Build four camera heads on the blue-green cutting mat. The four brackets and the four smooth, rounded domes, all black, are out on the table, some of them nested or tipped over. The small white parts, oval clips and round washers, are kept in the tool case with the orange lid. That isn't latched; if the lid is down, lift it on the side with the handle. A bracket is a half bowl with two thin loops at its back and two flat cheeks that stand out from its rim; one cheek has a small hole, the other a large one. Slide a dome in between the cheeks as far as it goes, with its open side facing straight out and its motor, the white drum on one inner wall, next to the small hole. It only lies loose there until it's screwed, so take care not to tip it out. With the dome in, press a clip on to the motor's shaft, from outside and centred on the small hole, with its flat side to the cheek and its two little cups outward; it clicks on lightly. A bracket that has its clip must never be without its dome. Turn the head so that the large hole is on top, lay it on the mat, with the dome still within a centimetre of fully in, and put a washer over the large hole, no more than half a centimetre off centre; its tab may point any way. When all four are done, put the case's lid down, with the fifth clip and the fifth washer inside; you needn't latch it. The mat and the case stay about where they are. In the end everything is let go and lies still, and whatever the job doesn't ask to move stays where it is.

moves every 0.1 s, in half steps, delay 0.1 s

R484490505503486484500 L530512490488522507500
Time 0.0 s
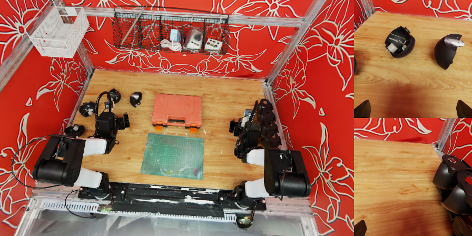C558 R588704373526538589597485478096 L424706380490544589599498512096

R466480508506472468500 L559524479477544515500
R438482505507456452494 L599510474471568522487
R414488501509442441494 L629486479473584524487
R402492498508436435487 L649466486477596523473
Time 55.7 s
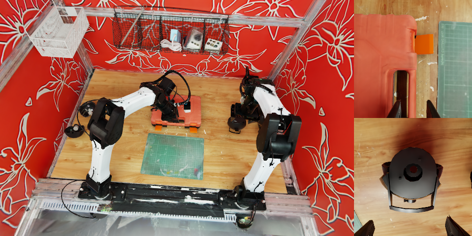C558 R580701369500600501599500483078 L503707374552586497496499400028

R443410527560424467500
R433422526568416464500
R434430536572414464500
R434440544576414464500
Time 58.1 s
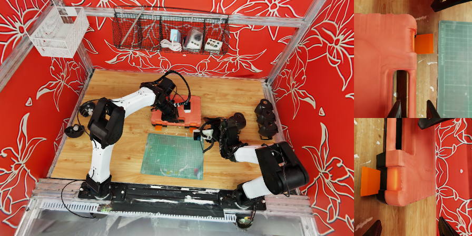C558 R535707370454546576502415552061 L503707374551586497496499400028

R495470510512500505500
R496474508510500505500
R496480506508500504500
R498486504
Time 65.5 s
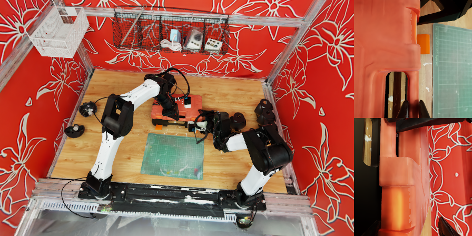C558 R529708382453541578504412548061 L503709376551583476495475403012

R495494510
R495494510 L496500498
R495492510 L494500496
R495494510 L494498496498500504490
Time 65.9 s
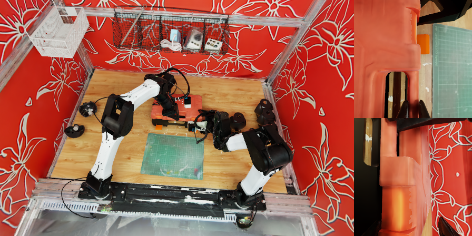C558 R529708382453541578504412548061 L503709376551583476495475403012

R496500506 L494482496500500504521
R500504502 L494468496504500504521
R500504502 L496456502508502502517
L507442522522506495500
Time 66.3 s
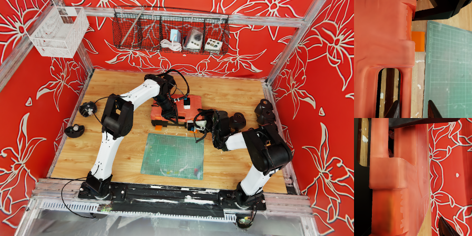C558 R528708383453541578504413548061 L502709373549582471499468405032

R500496504 L511440525526508493500
R500494504 L514444531530508492500
R500494504 L516450533530508490500
R500494504 L516454535532508490500
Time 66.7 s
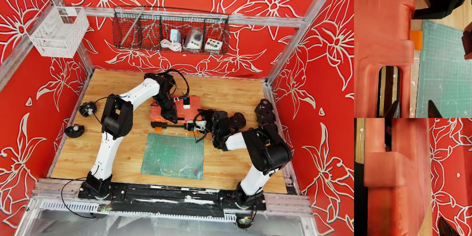C558 R528708383453542578504413549061 L501707372547583470501465406032

R500496504 L516456535532510490500
R500496502 L516456537532510490500
R502500500 L500450536532506490500
R502504498498500500500 L480450537532502490500
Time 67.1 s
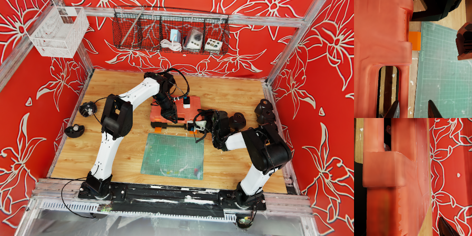C558 R528708383453542578504413549061 L501704371548583470500466406032

R502500496494498498500 L442454531526492495500
R502498496490498499500 L411466527518484499500
R502474504490498499500 L390472532516478501500
R503446512492498498500 L386472534516478501500
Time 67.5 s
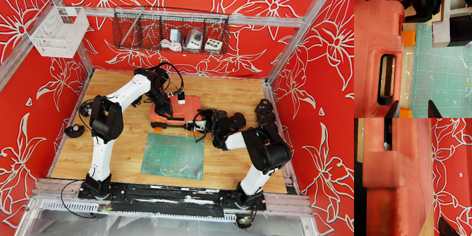C558 R528709383454544577503414551061 L493694370552583477504471404032

R501416524 L390472530514480501500
R500402534498496502500 L391472526514482501500
R500408538496494502500 L399478522512482503500
R500422538492494500500 L405480517510484503500
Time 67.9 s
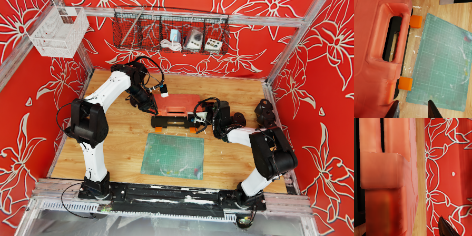C558 R529697389455544577504414551061 L476686372555583487518473405032

R500436540490494501500 L419486519510486503500
R500440544490494501500 L429490520510490505500
R503450554490494499500 L445500519508492506500
R503462560488494499500 L457504518508496506500
